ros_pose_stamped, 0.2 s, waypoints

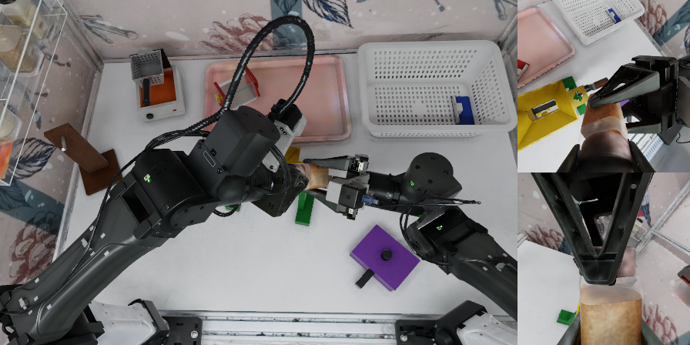R 244 -22 303, 26 97 -3, 83 -20 53, 41. L 223 8 346, 36 -54 -76, -60 -76 26, 41. Camera -11 7 905, 40 8 -91, 2 -100 -8
right_pose: {position: {x: 0.2442, y: -0.0224, z: 0.3032}, orientation: {x: -0.427, y: -0.578, z: -0.646, w: 0.257}}
right_gripper: {position: 0.0406}
left_pose: {position: {x: 0.2231, y: 0.0076, z: 0.3459}, orientation: {x: 0.899, y: -0.269, z: 0.266, w: 0.223}}
left_gripper: {position: 0.0409}

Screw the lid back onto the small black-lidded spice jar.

right_pose: {position: {x: 0.2324, y: -0.0183, z: 0.2975}, orientation: {x: -0.438, y: -0.579, z: -0.615, w: 0.308}}
right_gripper: {position: 0.0000}
left_pose: {position: {x: 0.2132, y: 0.0119, z: 0.3404}, orientation: {x: 0.851, y: -0.404, z: 0.284, w: 0.180}}
left_gripper: {position: 0.0000}
